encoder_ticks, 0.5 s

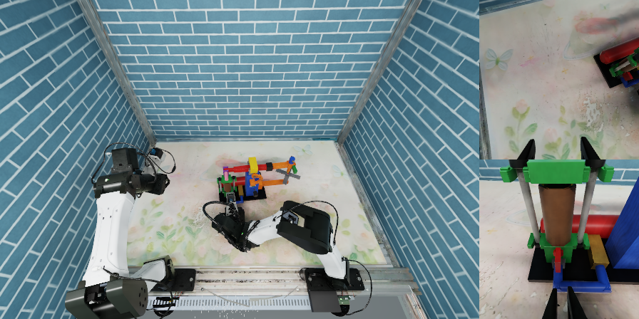R joints 70 120 60 22 55 35, 284 80 62, 92 14 -37, 14 -99 -1, 7. L joints 13 64 70 -61 16 22, 279 322 260, 59 -15 -79, -24 -97 0, 40. Camera -123 35 861, 64 0 -77, 0 -100 -1
2849,3417,2726,2299,2675,2443,7,2201,2774,2847,1348,2231,2302,40

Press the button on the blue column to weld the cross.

2770,3272,2518,2555,2579,2450,0,2201,2774,2847,1348,2231,2302,40
